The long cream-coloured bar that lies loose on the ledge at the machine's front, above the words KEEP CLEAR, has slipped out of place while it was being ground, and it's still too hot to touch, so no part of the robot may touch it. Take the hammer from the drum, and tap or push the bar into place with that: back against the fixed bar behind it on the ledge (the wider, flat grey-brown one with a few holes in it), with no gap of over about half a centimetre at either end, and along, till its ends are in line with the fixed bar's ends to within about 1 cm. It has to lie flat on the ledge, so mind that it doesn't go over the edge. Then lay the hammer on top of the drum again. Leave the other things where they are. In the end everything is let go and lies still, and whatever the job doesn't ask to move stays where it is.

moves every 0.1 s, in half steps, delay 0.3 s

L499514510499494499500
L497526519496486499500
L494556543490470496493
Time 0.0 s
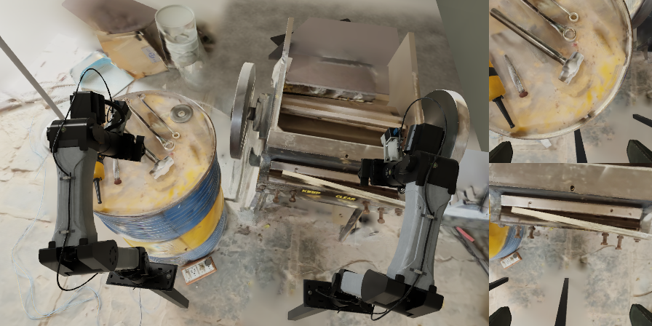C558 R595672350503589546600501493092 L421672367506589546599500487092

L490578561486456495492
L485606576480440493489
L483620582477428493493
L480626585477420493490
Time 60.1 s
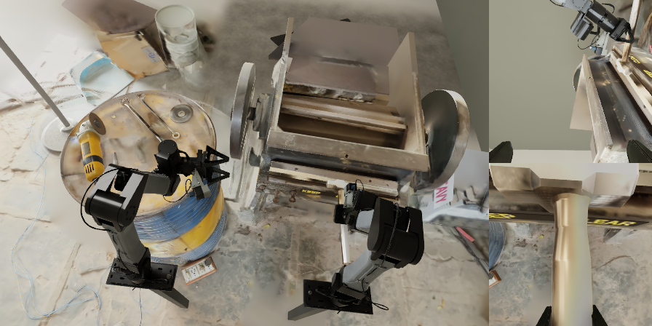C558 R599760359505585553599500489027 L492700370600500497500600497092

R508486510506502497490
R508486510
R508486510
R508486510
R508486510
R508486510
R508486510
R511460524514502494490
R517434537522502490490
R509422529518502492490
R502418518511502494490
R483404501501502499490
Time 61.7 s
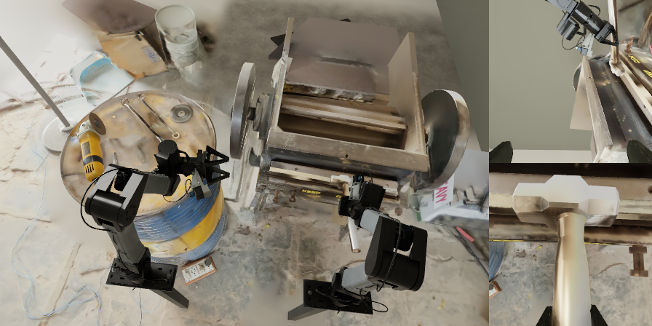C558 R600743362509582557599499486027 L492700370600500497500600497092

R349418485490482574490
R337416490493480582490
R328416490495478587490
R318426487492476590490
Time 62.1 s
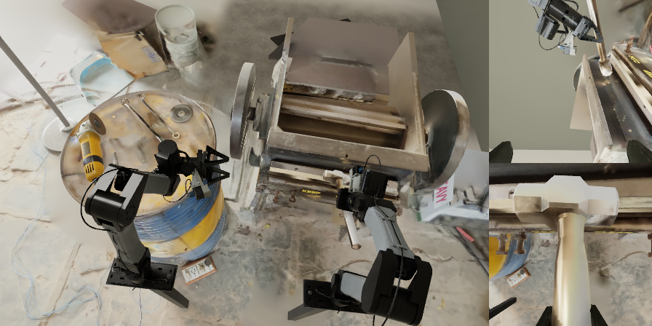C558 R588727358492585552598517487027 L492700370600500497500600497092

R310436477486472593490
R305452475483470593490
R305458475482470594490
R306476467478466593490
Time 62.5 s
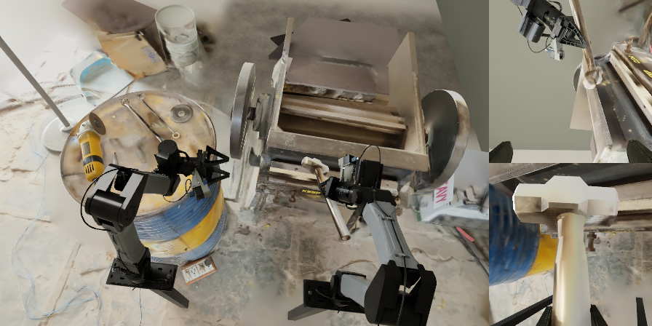C558 R567712361461575553586550493027 L492700370600500497500600497092

R312512449463462588490
R317550437449458583490
R328574439441458574490
R350580445439462561490
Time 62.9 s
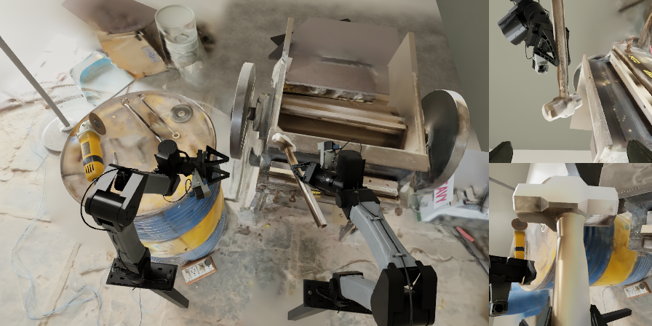C558 R540694368430541558558580513027 L492700370600500497500600497092

R370580456442468550490
R409580466448478531490
R438582476454488518490
R470576486462496503490
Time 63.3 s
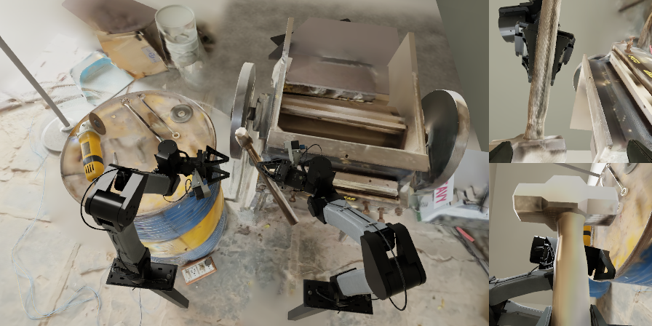C558 R514690366409510541519596520027 L492700370600500497500600497092

R488564495476504497490
R497556497485506492490
R497554497491506492490
R497554497492506490490
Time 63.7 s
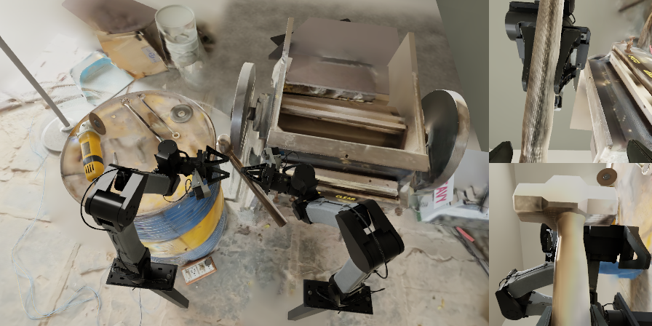C558 R501693362404497528499600505027 L492700370600500497500600497092

R498556496494506489490
R498554496494506489490
R501546493494504492490
R501532493497500494490
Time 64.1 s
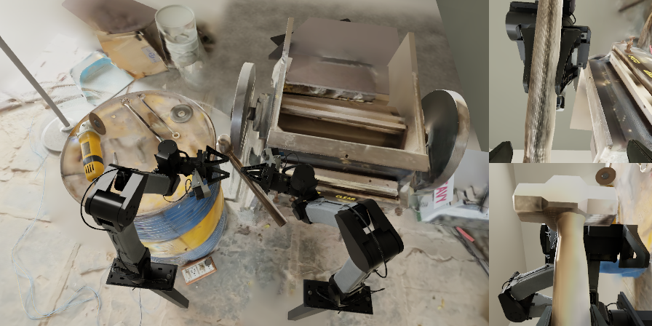C558 R501693363404497528498600501027 L492700370600500497500600497092

R500512494
R498496496
R498492496
R498492496
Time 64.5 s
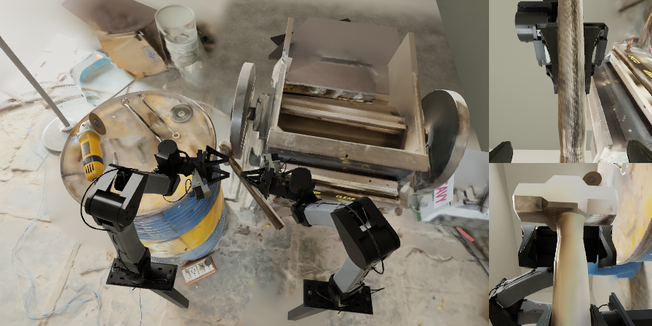C558 R501700363405503531502600497027 L492700370600500497500600497092

R498492496
R500492497
R500492497
R500492497
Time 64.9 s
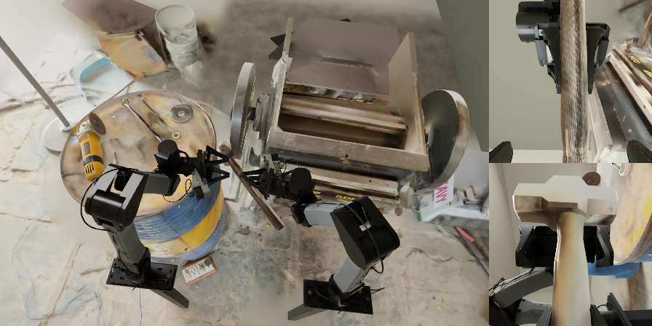C558 R501701363405503531503600498027 L492700370600500497500600497092

R500492497
R500492497
R500494497
R500494497 L509500502500492500494
R499494499 L517502502500484500494
R500496500 L526502504500472500486
R500496500 L533498503501466499488
R500496500 L527490509504466498494
R500496500 L520490513504466498489
R500496500 L518490513501468499489
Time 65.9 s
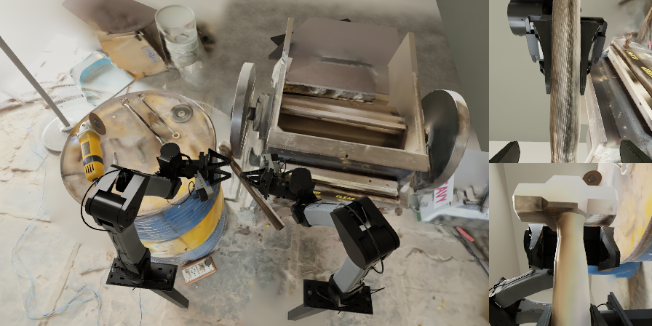C558 R501700362405503530502600499027 L494702370600501504499600495078

R500496500 L518490510501472499495
R500496500 L516490509503472497500
R500496500 L509490508503478497500
R500496500 L510492507501480499495
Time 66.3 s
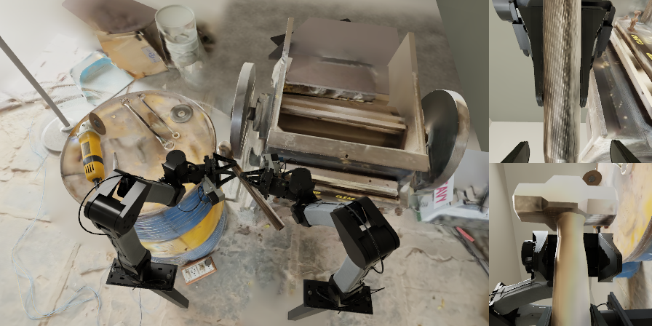C558 R501700362405503530502600498027 L499702370598502518499600495065

R500496500 L512488505501480499495
R500496500 L510488501503484497500
R500496500 L503490500501488499500
L499492501501492499500
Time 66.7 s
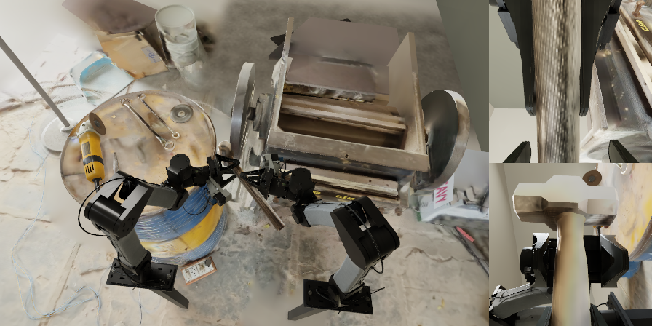C558 R501700362405503530502600498027 L501703372596502528499600495062

L500490497
R501496501 L500492494
R501496501 L501490493
R501496501 L501490493
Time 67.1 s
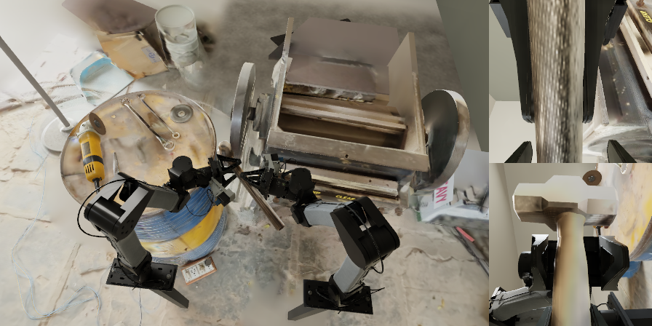C558 R501700362405503530502600498027 L501702373594502533499600496061

L501492496
hold
hold
hold
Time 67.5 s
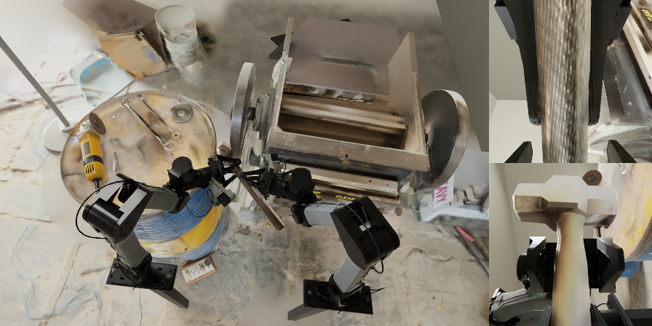C558 R501700362405503530502600498027 L502701372594502533499600497061

hold
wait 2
L499496499500500500487
L496492499500500500487
L496494499500500500460
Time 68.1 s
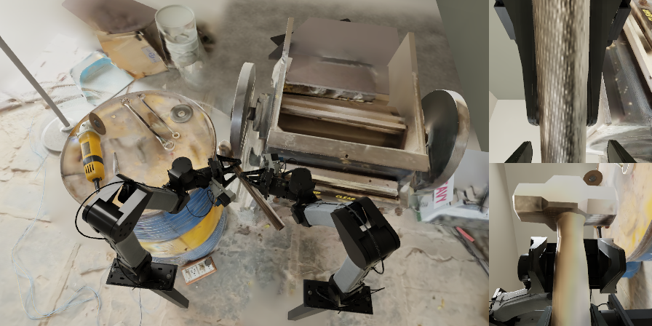C558 R501700362405502530502600499027 L502701372594502534500600496061

L497500500497500500460
L497504500497500500470
L497502500499502501474
L497502500499502501473
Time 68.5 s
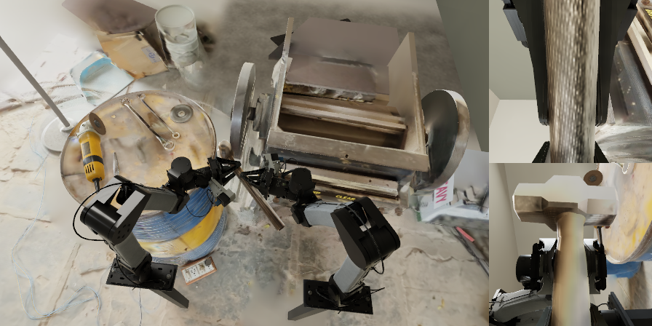C558 R501700362405502530502600499027 L501700371594501534500600497029

L499502501499500501473
hold
hold
hold
hold
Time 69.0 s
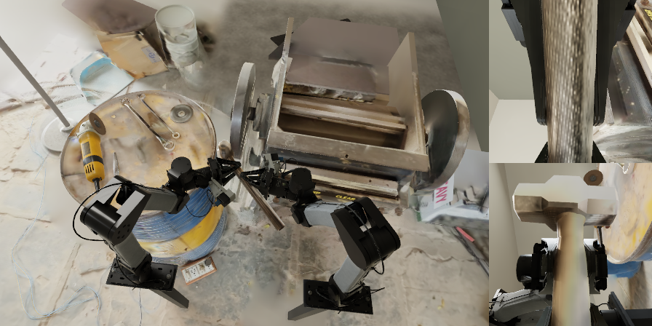C558 R501700362405502530502600499027 L501700371594501534500600497027

R499502501501502499540
R499502501501502499540
R500504503499502499540
R500520506493502496526 L500484503507500495490
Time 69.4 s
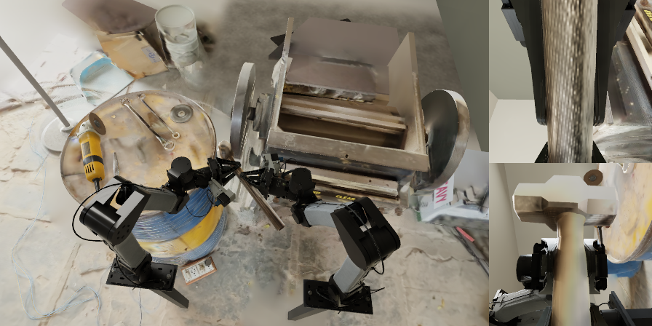C558 R501699362405502530502600499032 L501700371594502534499600496027

R500526506490502496519 L501484501507502495490
R500534506488502495507 L503482503507502495490
R500536506488504495500 L504478501507502495490
R500534506488502495500 L504478501507502495490
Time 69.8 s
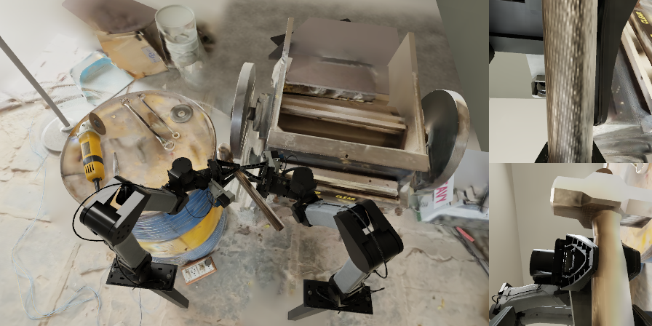C558 R501695361404499529500600504088 L501703371594505534497600492027

R500534506488504495500 L503478500507502495490
R516534506488508495500 L501480501507502495490
R533534505488514495500 L503482500506502497490
R557534500490520496500 L503482500506502497490
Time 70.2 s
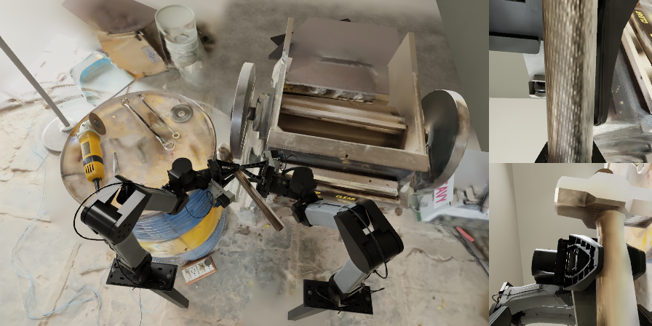C558 R501695361404498529500600504092 L501703371594505534498600493027

R575534498489524498500 L501482501
R568536491487520496500 L502482504
R555542487486516495500 L502484504
R547546483483512495500 L500484506
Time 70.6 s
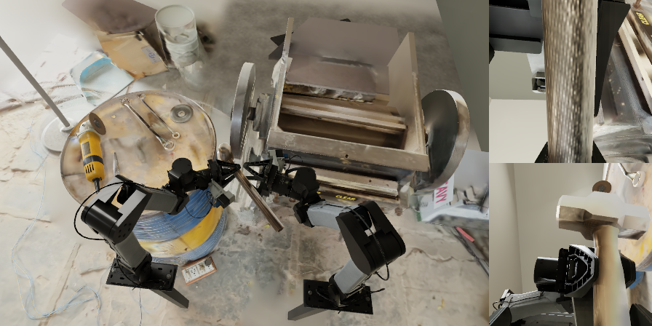C558 R505694364407498537500600505092 L501703371594504533498600493027

R546550482483510495500 L500484506
R540550482483508495500 L500486506
R533550481483506495500 L500486506
R525548482483504495500 L500486506
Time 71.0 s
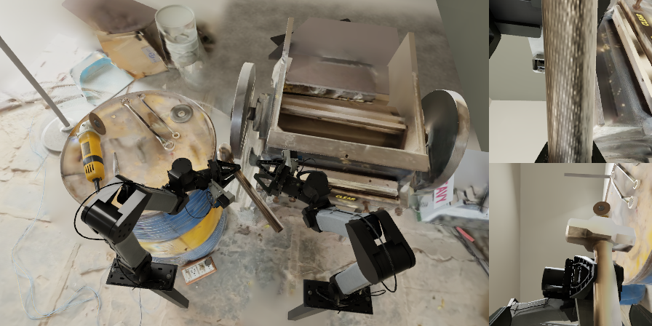C558 R514693365412496547499600507092 L501703371594504533498600493027

R523548480483502495500 L500488506
R523550480483502495500 L502488504
R524554479483504495500 L500492503
R524554479481504497500 L499494501
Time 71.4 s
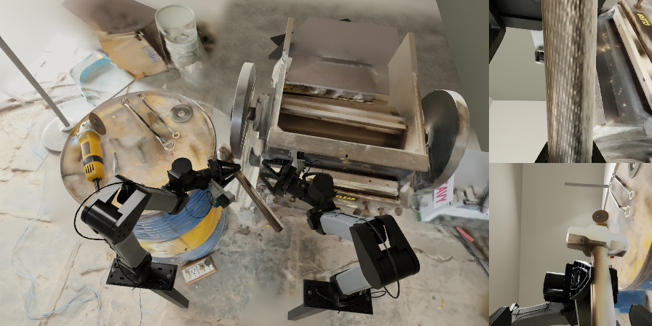C558 R517692366414496551500600507092 L501703371594504533498600494027

R519552479481502497500 L499496501
R513548480483500495500 L499496501
R509548478484498497500
R509550478484498497500
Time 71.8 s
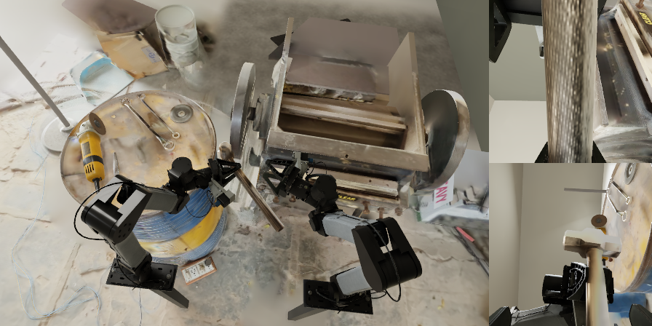C558 R520693366416496554500600507092 L501702371594503533499600495027

R509552478483496495500
R509554478481496497500
R503542481484496497500
R499526486489496498500
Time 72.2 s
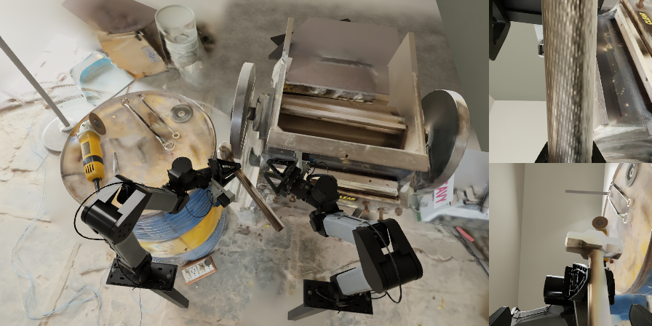C558 R521693366416496555500600507092 L501702371594503533499600495027

R498514490493496499500
R498506493
R498502496
hold
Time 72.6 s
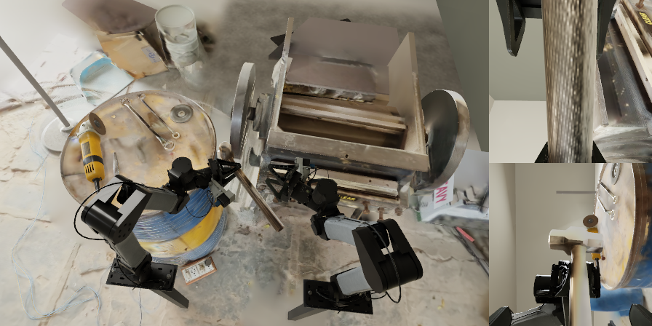C558 R522698364416501555502600500092 L501702371594503533499600495027

hold
hold
hold
hold
